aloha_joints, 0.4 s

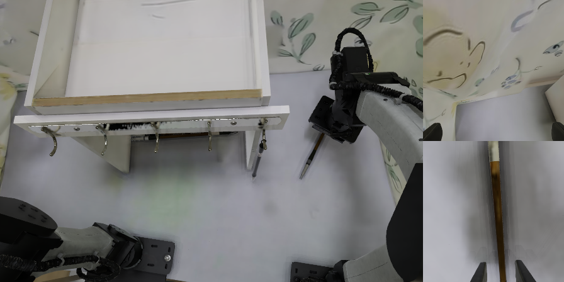R joints 8 104 68 -48 2 32, 340 -188 43, 12 -2 -99, -41 -91 -3, 25. L joints 65 91 96 -61 49 49, 269 508 315, 84 2 -55, 1 -100 -3, 94. Camera 53 -1 721, 31 11 -94, 15 -99 -7
[1.131, 1.583, 1.678, -1.065, 0.847, 0.862, 1.00, 0.140, 1.807, 1.183, -0.835, 0.041, 0.563, 0.27]

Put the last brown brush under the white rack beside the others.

[1.131, 1.583, 1.678, -1.065, 0.847, 0.862, 1.00, 0.141, 1.867, 1.203, -0.872, 0.001, 0.523, 0.28]
